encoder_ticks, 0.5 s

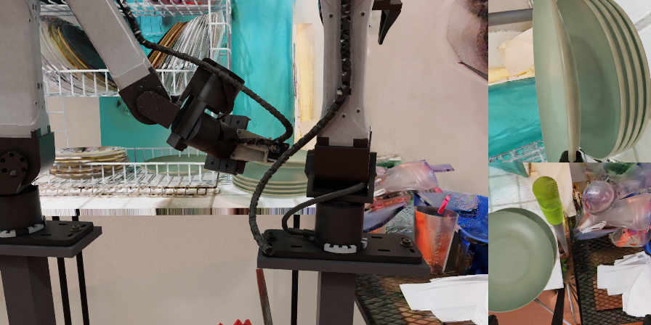R joints -13 78 98 -83 -5 -11, 279 -280 315, 46 -2 -89, -1 -100 1, 93. L joints -74 93 31 30 -41 69, 212 -93 100, 81 -42 -40, -34 21 -92, 3. Camera -480 -161 240, 97 11 -21, 12 -99 0
1897,2933,3162,1103,1991,1918,93,1211,3101,2397,2385,1580,2834,3

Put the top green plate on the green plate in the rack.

1897,2933,3162,1103,1991,1918,93,1209,3102,2394,2403,1581,2837,0
